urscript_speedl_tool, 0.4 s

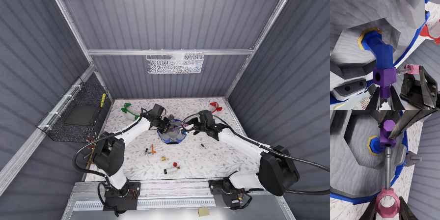R 145 659 409, -55 66 51, -25 -71 66, 31. L 48 655 376, 72 69 8, 50 -59 63, 13. Camera 792, -1 77 64, 100 1 0

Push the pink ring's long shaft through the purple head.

speedl(in_tool([0.009, -0.001, 0.006, 0.00, 0.02, 0.01]), a=5) # right
rq_move(206) # right
speedl(in_tool([0.000, 0.000, -0.001, 0.00, 0.00, 0.00]), a=5) # left
rq_move(239) # left
